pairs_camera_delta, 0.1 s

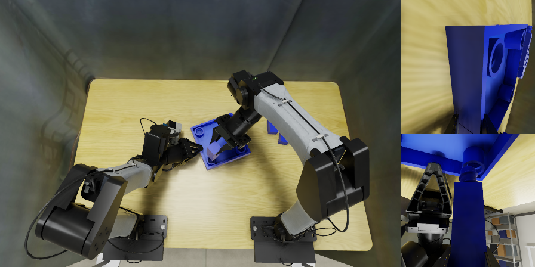R 45 43 665, -53 63 57, 63 74 -23, 29. L -9 55 785, 74 -11 66, 55 -46 -70, 23. Camera 781, 0 -33 -94

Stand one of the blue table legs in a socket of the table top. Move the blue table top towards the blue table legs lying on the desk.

R: position x=-4 y=+14 z=+6 rotation rx=-3.6 ry=+0.3 rz=+0.9 grip=-29 | L: position x=-4 y=+11 z=+10 rotation rx=-2.2 ry=-1.9 rz=+0.1 grip=-1
